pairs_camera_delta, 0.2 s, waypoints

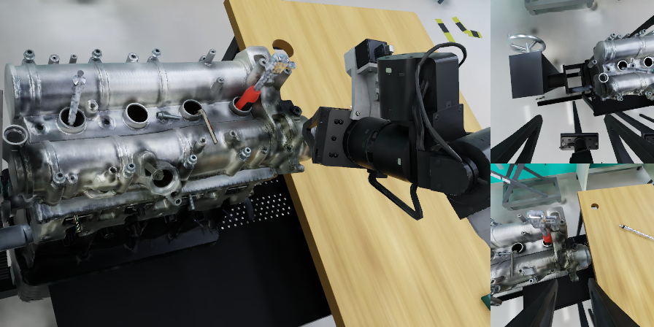R 105 -44 679, -37 -20 91, 92 5 38, 47. L -279 -20 431, -42 6 90, 91 -1 42, 92. Camera 740, 38 -49 -78

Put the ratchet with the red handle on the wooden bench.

R: position x=-22 y=-27 z=-4 rotation rx=+8.0 ry=+3.7 rz=+13.0 grip=-1
